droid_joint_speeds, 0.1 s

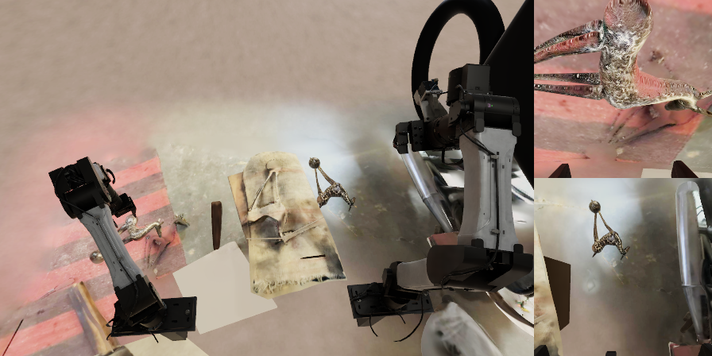R joints -13 76 99 -83 -6 -12, 278 -354 615, 50 -1 -87, 1 -100 1, 95. L joints 28 154 103 -47 0 -4, 373 511 144, -12 -7 -99, 53 -85 -1, 67. Camera -189 27 1196, 56 -3 -83, -7 -100 0

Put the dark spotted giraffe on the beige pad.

[0.00, 0.00, 0.00, 0.00, 0.00, 0.00, 0.00, -0.01, 0.01, 0.01, 0.00, 0.00, -0.01, 0.28]
